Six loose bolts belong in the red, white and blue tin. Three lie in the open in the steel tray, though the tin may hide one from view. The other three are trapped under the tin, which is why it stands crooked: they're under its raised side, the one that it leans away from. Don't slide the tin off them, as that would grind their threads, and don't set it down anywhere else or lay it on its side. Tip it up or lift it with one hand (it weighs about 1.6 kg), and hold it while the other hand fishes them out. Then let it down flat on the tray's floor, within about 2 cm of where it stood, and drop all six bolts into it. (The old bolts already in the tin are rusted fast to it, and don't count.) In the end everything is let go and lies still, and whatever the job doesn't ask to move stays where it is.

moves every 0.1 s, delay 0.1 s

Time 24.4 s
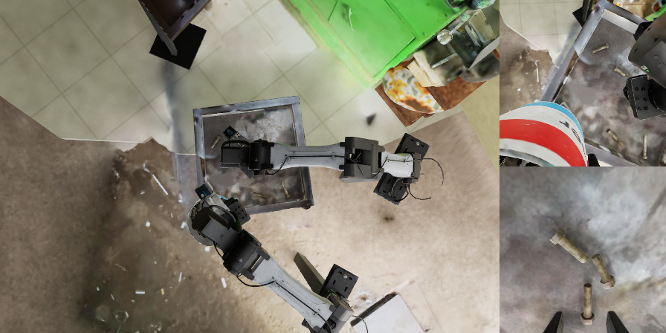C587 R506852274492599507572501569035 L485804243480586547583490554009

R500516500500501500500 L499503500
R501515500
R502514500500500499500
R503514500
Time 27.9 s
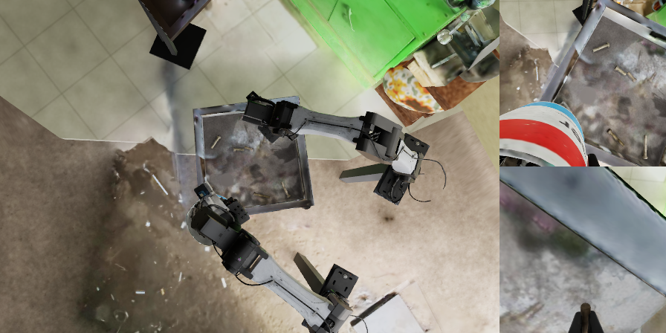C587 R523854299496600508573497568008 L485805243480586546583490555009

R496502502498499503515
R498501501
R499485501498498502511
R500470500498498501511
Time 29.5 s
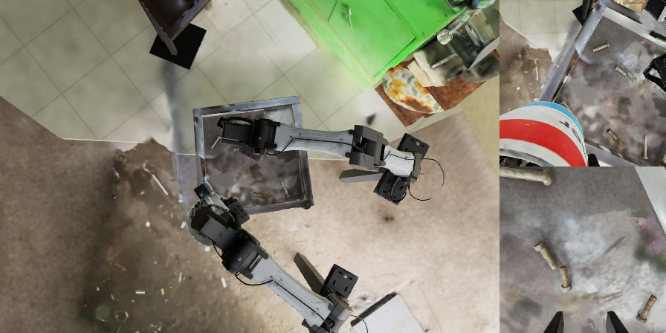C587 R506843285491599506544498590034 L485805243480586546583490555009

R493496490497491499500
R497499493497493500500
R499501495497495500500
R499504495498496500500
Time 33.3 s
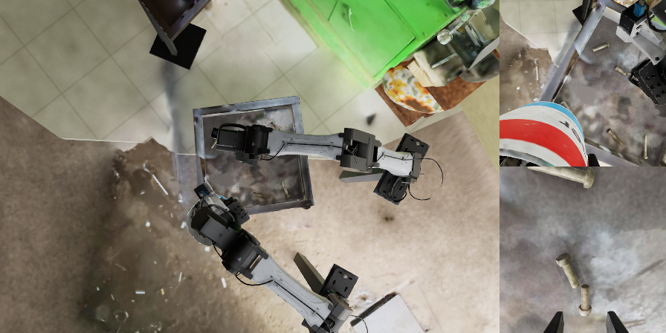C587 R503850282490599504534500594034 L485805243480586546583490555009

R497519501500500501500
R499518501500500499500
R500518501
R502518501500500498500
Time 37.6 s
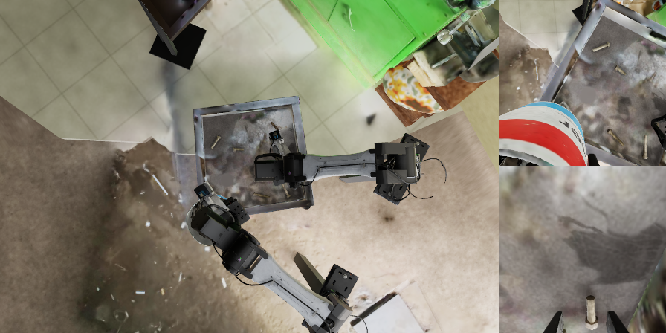C587 R530851266497600506594501535035 L485805243480586546583490555009

R485473512503482501500
R484486513503478500500
R484495516503476499500
R482499516502474498500
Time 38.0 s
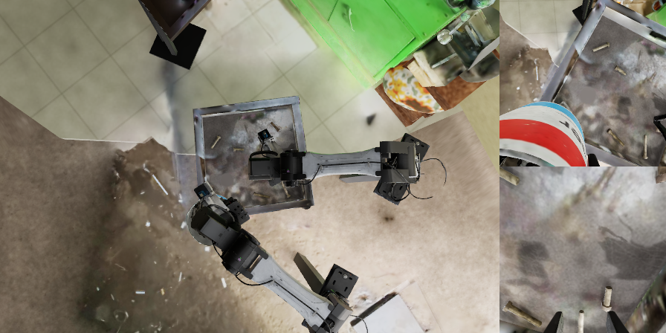C587 R523843267491599506587504550035 L485805243480586546583490555009

R480499515502473499500
R478496513502472500500
R478494512502472501500
R478494512502472501500
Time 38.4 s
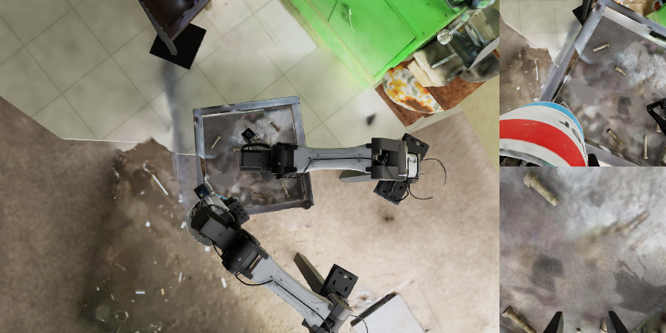C587 R517843271490599505571504570035 L485805243480586546583490555009

R478495512502472500500
R478495512502472500500
R479495512502472501500
R480495512503472501500
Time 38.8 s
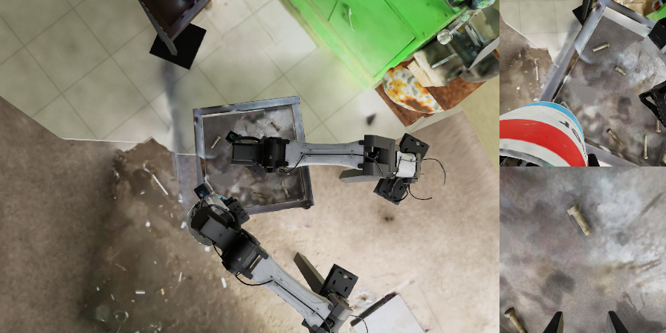C587 R510842274486599503550504587035 L485805243480586546583490555009

R480495512503472501500
R478495512503472501500
R480500512503475501500
R484503510502478501500
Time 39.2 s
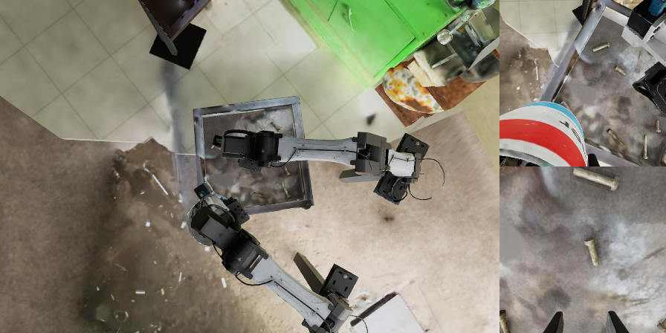C587 R502840277482598502525502597035 L485805243480586546583490555009

R488505508502481500500
R490503507501486500500
R492503505501491500500
R495505505500494500500
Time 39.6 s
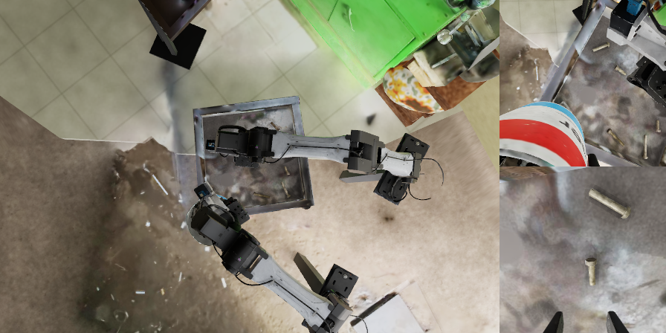C587 R499842279481598501508500600035 L485805243480586546583490555009

R496507505500496500500
R495509505500497501500
R494510505
R494509504
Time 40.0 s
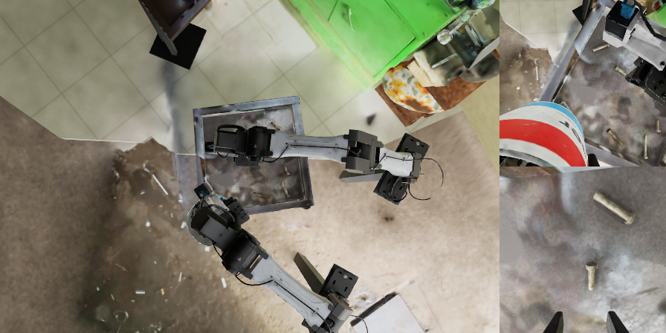C587 R498843279481598501503500600035 L485805243480586546583490555009

R496508504
R498507504
R499506504
R499505504
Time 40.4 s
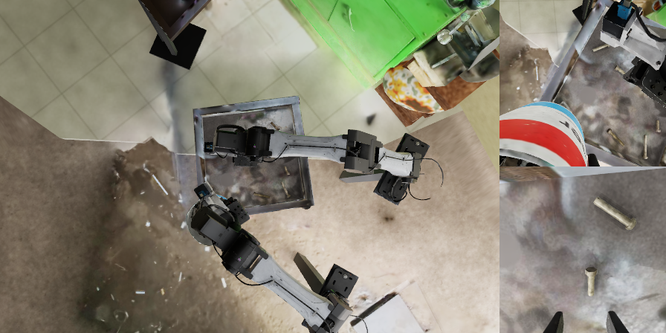C587 R497844279480598501502499600035 L485805243480586546583490555009

R499505504
R499505504
R499505504
R499505503
R499505502
R499504502
R499504502
R499504502
R499504502
R499504502
R499503502
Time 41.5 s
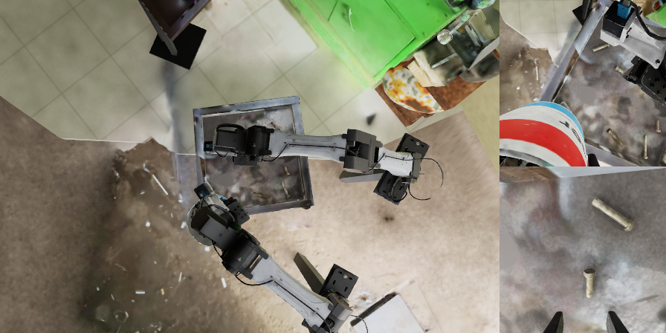C587 R497845279481598501502500600035 L485805243480586546583490555009

R499501502
hold
R499498500
R499498500
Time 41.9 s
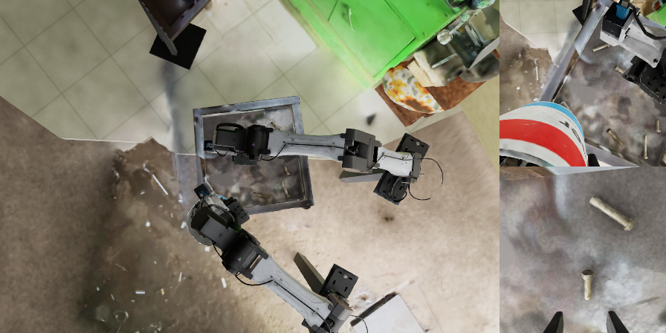C587 R497846280481598500502500600035 L485805243480586546583490555009

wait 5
R494506502500498502500
R490514503501498503500
R490521504501498503500
R494527503
R498526501
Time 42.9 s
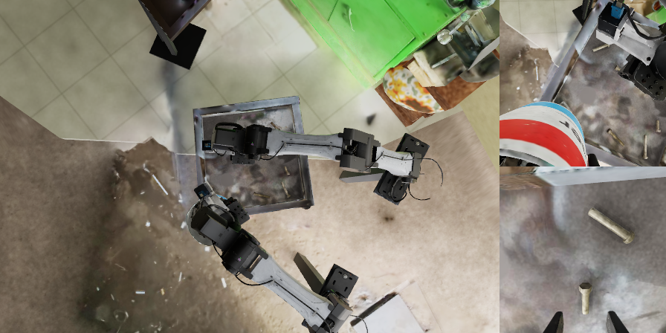C587 R495849281479598501501500600035 L485805243480586546583490555009

R500521501500499500500
R501517500500499499500
R501515500
R503515500500500498500
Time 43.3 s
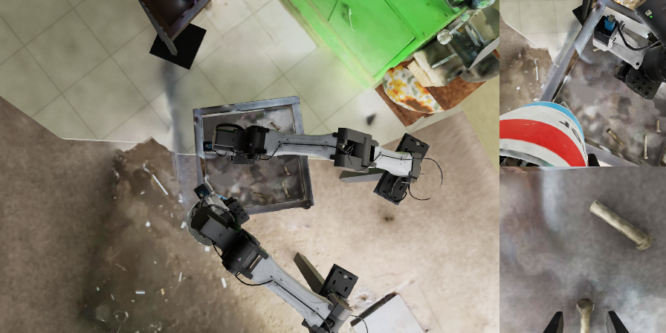C587 R495855281479598500500500600035 L485805243480586546583490555009

R505516500
R507519499500500496500
R509522499500500495500
R510525499500500494487
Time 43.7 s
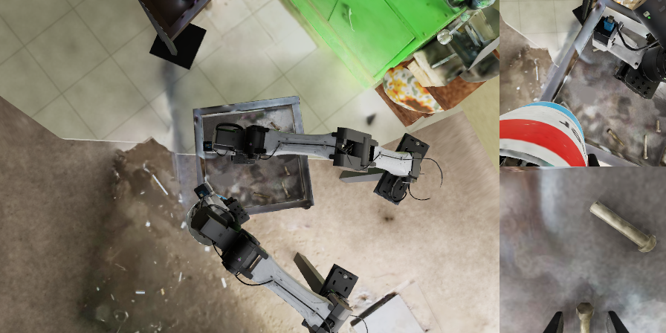C587 R495856281479598500500500600035 L485805243480586546583490555009

R512529499500500494487
R512529499500500494471
R513529499500500493477
R515529500501500492490
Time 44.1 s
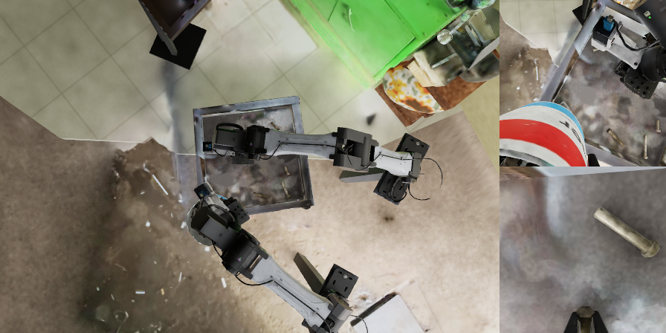C587 R494856280477597498499502600011 L485805243480586546583490555009

R515530500501500492490
R515530500501500492490
R515531500501500492490
R512506501501500494490
R509482501501501495490
R512464504501501496490
R513447508502501497490
R519456521
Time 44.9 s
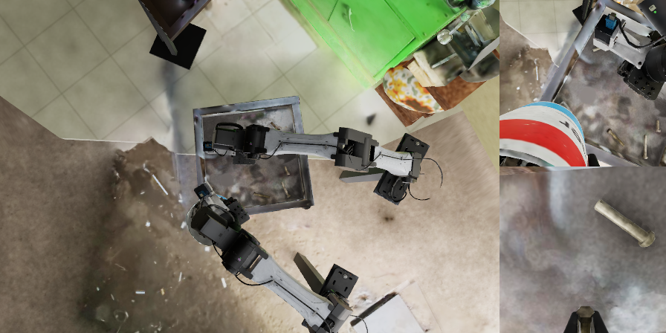C587 R495852280480598498500502600011 L485805243480586546583490555009

R526467532
R524475529
R526479530
R524480528
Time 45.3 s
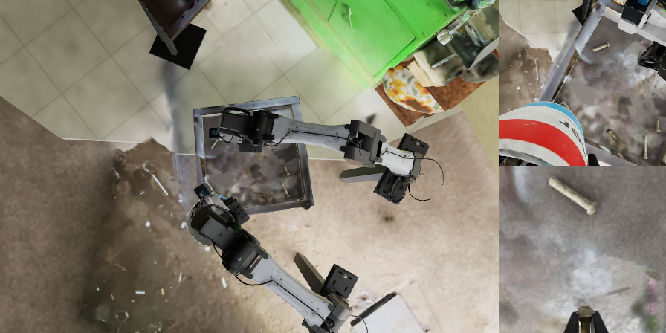C587 R501846290482598499502501600011 L485805243480586546583490555009

R522480525501497501490
R515485520501497503490
R511493516501498503490
R507507507501498503490
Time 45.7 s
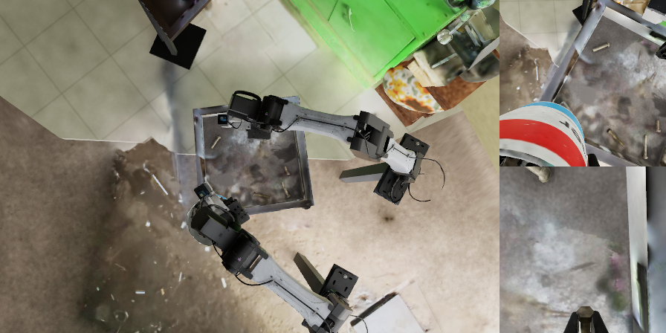C587 R508846299484599500502501600011 L485805243480586546583490555009

R500516502501498503490
R496516500501498504490
R493514500501499505490
R494509500501499504514
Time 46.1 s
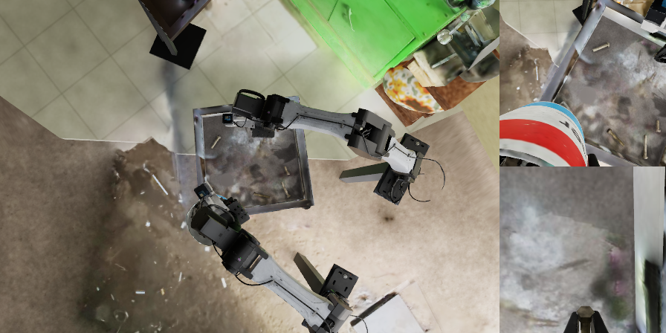C587 R510852300484599500501500600011 L485805243480586546583490555009

R496504500500499503514
R496500500500499502512
hold
R500486499500500501511
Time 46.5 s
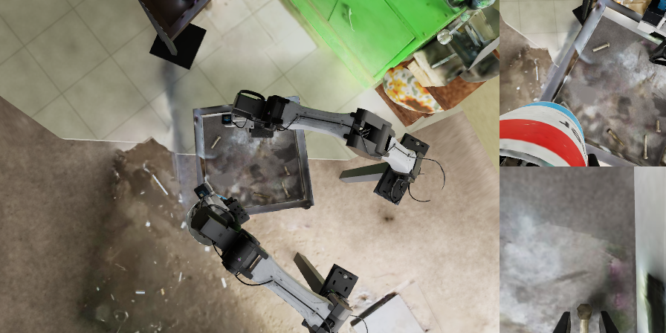C587 R509854300481598500500500600024 L485805243480586546583490555009

R501471498499499501511
R497462496498494502506
R491453495498489505500
R487466492497483507500
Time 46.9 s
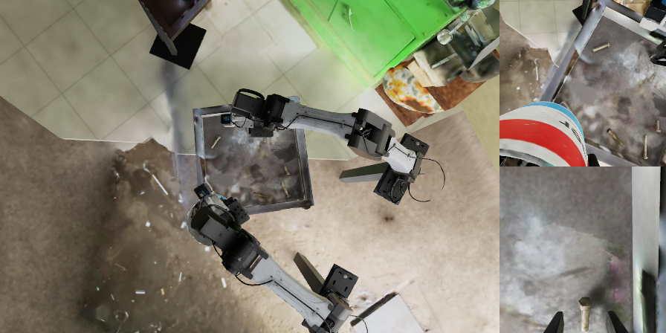C587 R508850300480598499497501600034 L485805243480586546583490555009

R487482489496479507500
R485491487496476508500
R481493488496475509500
R477493488497475511500
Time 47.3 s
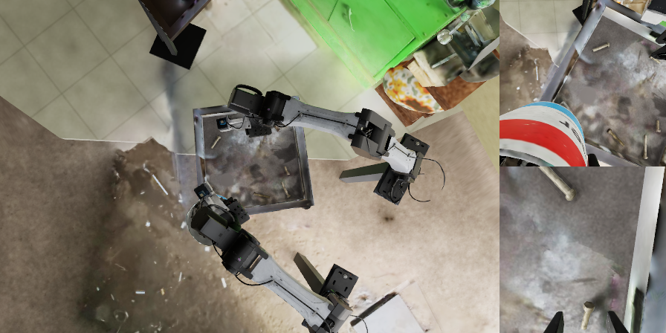C587 R503844298474596492478502598034 L485805243480586546583490555009

R476493488497475512500
R475491488497475513500
R474489488498475514500
R474488489498475515500
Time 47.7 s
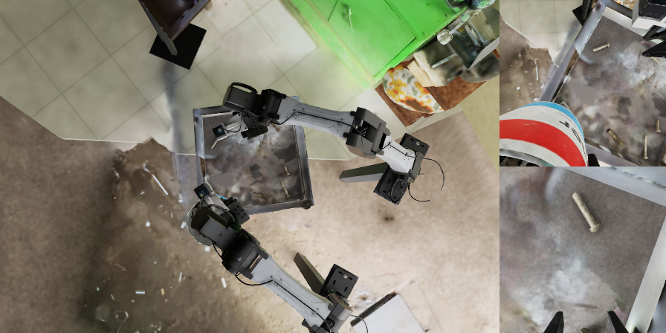C587 R497844295468593482456502590034 L485805243480586546583490555009

R475487488498475515500
R475487488499476516500
R475487488499476516500
R477491487499478515500
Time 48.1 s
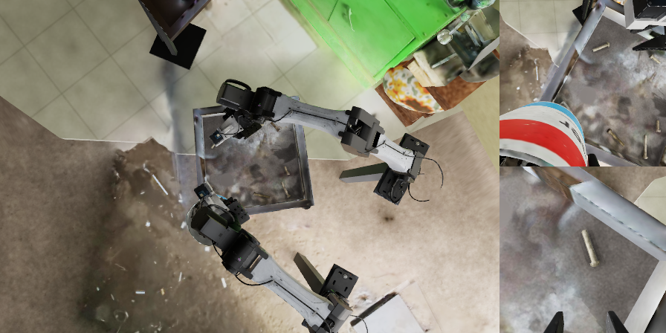C587 R490842293461588474437495577034 L485805243480586546583490555009

R478494488499481514500
R482498488499484512500
R486497490499488510500
R488497492499492508500
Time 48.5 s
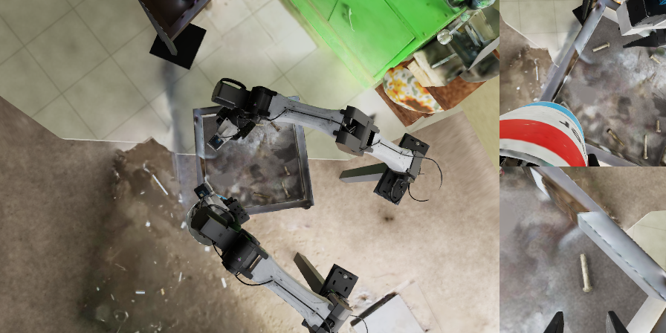C587 R485842291456583466425487565034 L485805243480586546583490555009

R490498492499494506500
R490501492499496505500
R491504492499496503500
R492506492498497503500
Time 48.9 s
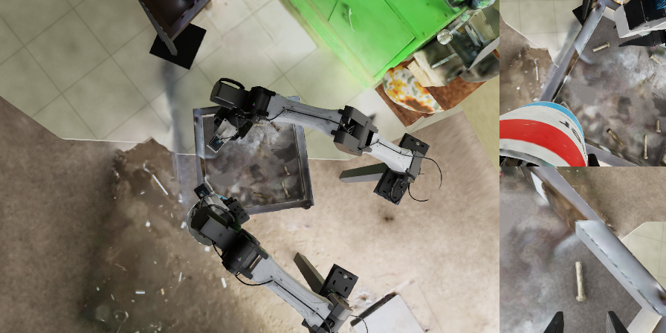C587 R482843291454581465423483562034 L485805243480586546583490555009

R494504493498497502500
R495499493498498502500
R497498493498498502500
R497497494
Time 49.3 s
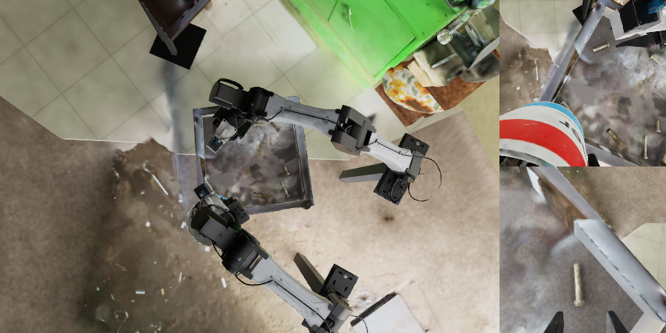C587 R482845291453581465423482561034 L485805243480586546583490555009

R497497493
R498498493
R498498493
R499498493
R499498493
R499498493
R499498493
R499498493
R499498493
R499498493
R499498493
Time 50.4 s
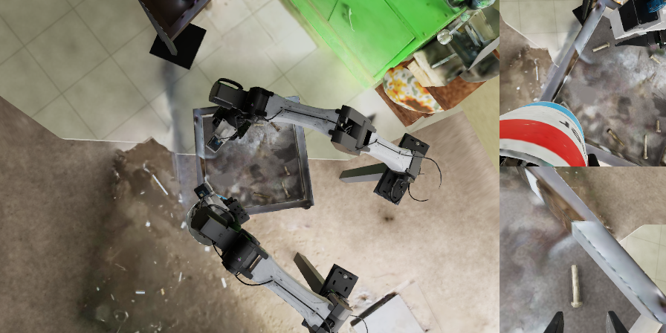C587 R481844291453581464423481561034 L485805243480586546583490555009

R499498494
R499499495
R499499496
R499499497
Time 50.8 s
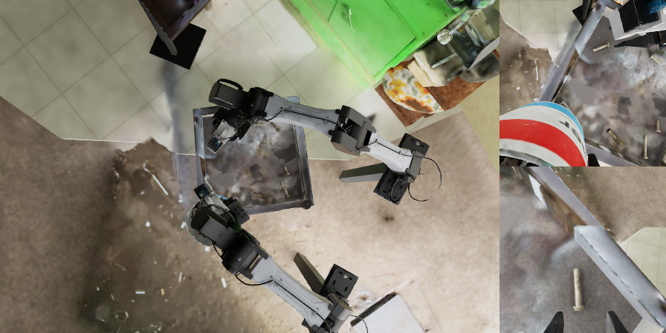C587 R481844290453580463422482560034 L485805243480586546583490555009

R499500498
hold
hold
hold
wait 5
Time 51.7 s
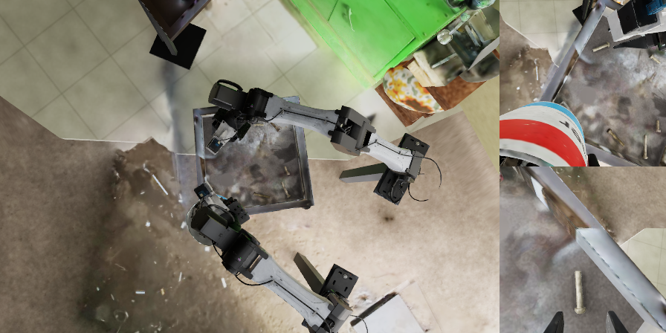C587 R481844289453580462422482560034 L485805243480586546583490555009

hold
hold
hold
hold
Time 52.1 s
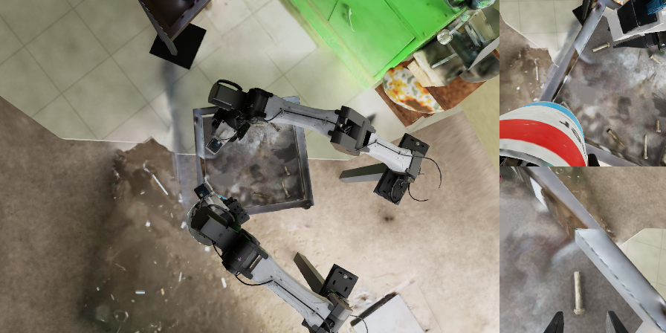C587 R481844289453580462422482560034 L485805243480586546583490555009

hold
R496503499501500501500
R491507498501500503500
R489513496
R488519494
R492520496
R495520497
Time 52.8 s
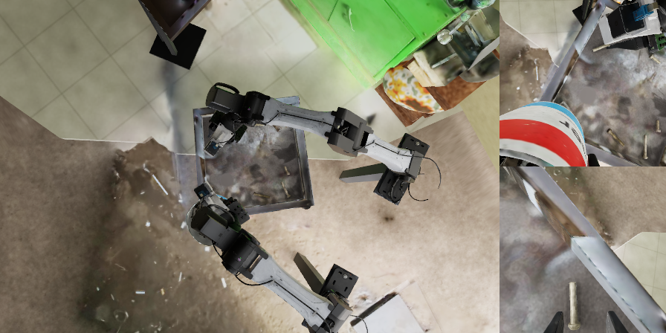C587 R478847287451579462422479559034 L485805243480586546583490555009

R500521500500501498500
R503522502500502497500
R506524502499502496500
R507524502499502496500
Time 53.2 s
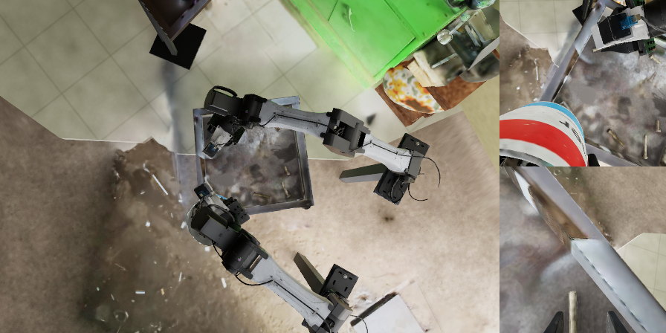C587 R477851286451579462421479558034 L485805243480586546583490555009

R508522502499502496500
R508521503499502496500
R509521503499502496500
R512525503500502495500
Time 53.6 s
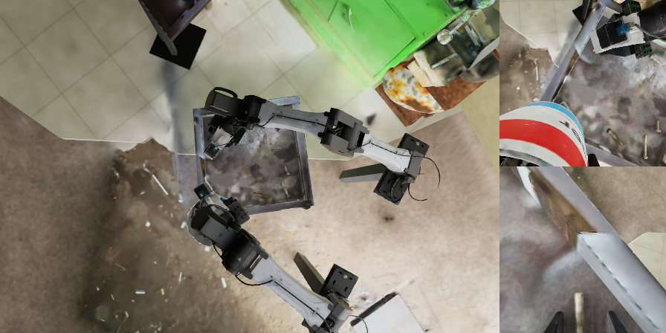C587 R477854286452578461421480558034 L485805243480586546583490555009

R514529503500502493488
R517533504500502491488
R516532505502502491482
R515532506502503491488
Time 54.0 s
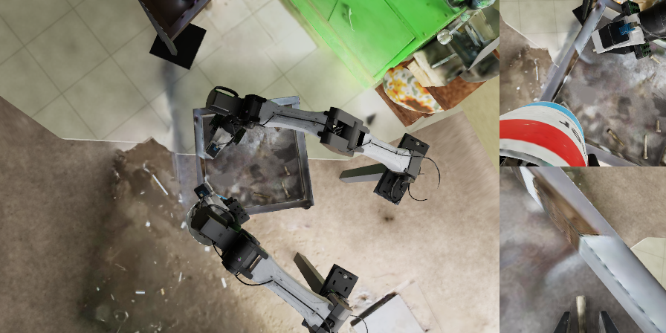C587 R477855286451576458421481558021 L485805243480586546583490555009

R515531506503503491489
R515531507503503491495
R514531507503503492492
R514531507503503491494
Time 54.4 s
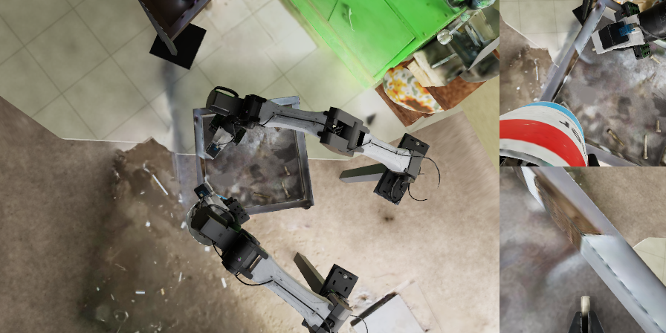C587 R477855285451576458421481558006 L485805243480586546583490555009

R515532506503503491495
R515532507503503491495
R513517507503503492495
R512502506504503493495
R510488506504503494495
R509484507504503494495
R513471509503505495495
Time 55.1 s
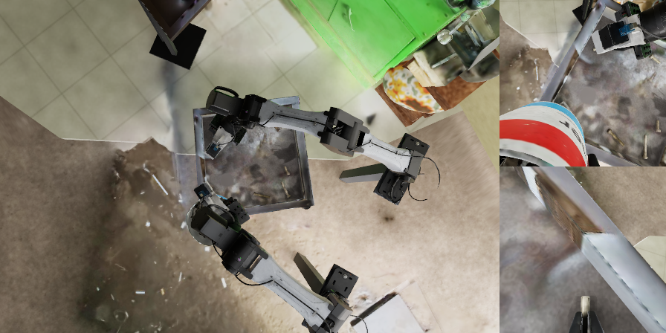C587 R478855286452578459421483558006 L485805243480586546583490555009

R516460511502507496495
R521450513501508496495
R518449512501508498495
R527455515500513496495
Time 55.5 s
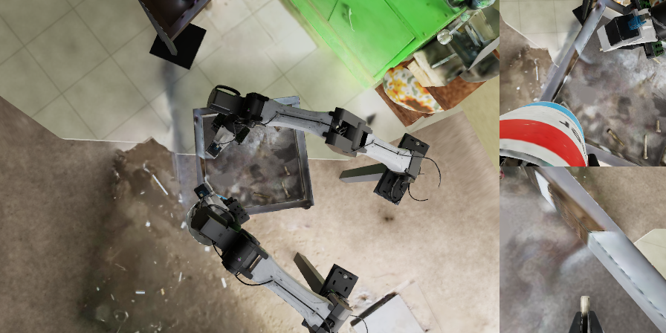C587 R481848286455580460422486560006 L485805243480586546583490555009

R536465518498518493495
R537477517497518492495
R538477518497520492495 L504501508
R539478519497523491495 L507502515
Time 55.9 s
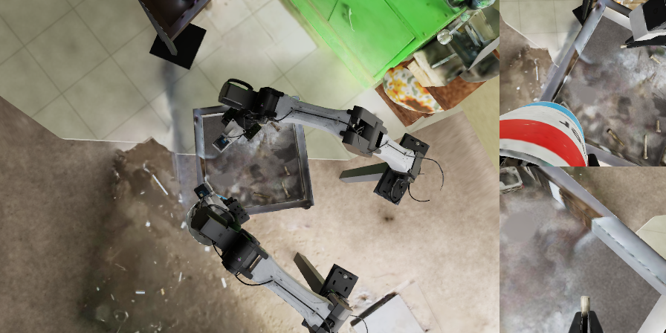C587 R490840289455581463429493570006 L485805243480586546583490555009

R531481515498519493495 L506502515
R531477516498520494495 L511504526
R534478517498521494495 L513505536
R534482515498519494495 L510505535
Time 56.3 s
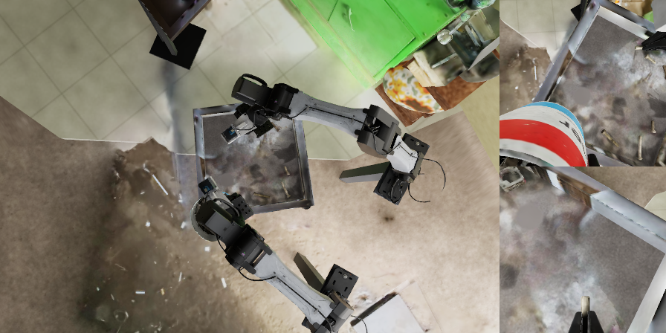C587 R499836291455583467442501581006 L488806247481587545583490554009

R534479517498520495495 L510506539
R535478517498521494495 L509506540
R535482515497520494495 L507505536500497502492
R537482515497521494495 L506506536500496502492
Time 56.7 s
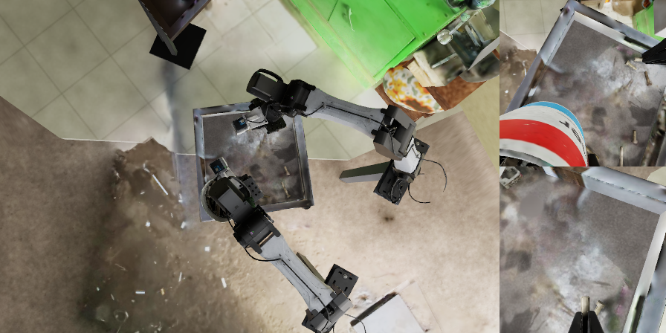C587 R508831295455584471457508590006 L495808259484587547585488552009

R540484514497522493495 L507508538500495502492
R538487513497520493495 L505508533499495502492
R539486514497520494495 L507512534499495502492
R539487514497521494495 L507514534499495502492
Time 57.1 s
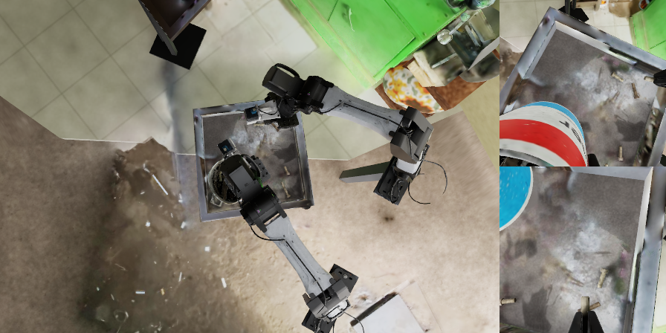C587 R517827298454585475474514595006 L500810271484587546585488552009

R539489513497520494495 L506514530499495503492
R533490510498517495495 L503516524499495503492
R526492508499513496495 L500516518499495503492
R521496506500510496495 L497514513499495503492
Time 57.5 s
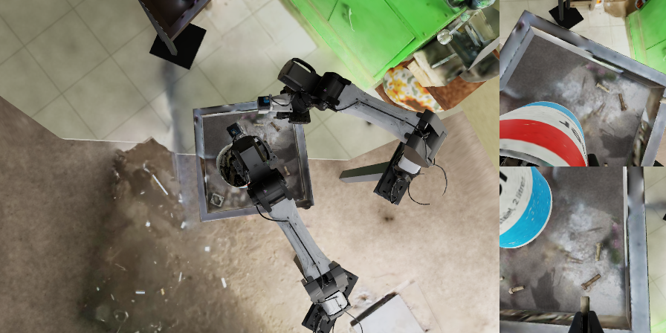C587 R525824301454586479490519598006 L505816281485587546585487551009

R519497505500509496495 L495513510499495504492
R518497505501508497495 L494511507499495504492
R517496504501507498495 L494510505499495505492
R514495504502505498495 L494511503498496504492
